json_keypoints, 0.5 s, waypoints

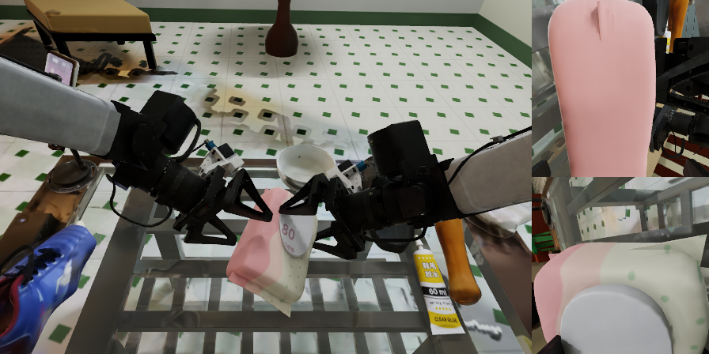R 291 -82 64, 24 77 -59, -18 -56 -81, 81. L 269 4 90, -17 -80 -58, -18 -55 81, 94. Camera -34 -2 480, 72 -5 -69, -4 -100 3
{"right": {"points": [263.2, -174.4, 134.7, 300.6, -53.5, 104.7, 282.2, -110.0, 23.3]}, "left": {"points": [289.2, 100.3, 159.7, 259.2, -27.0, 136.7, 279.3, 35.9, 44.0]}}

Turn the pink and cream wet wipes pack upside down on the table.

{"right": {"points": [262.2, -175.1, 133.2, 298.3, -57.9, 95.8, 280.3, -110.1, 24.1]}, "left": {"points": [286.2, 71.6, 134.4, 258.1, -48.7, 101.6, 271.5, -0.1, 29.6]}}
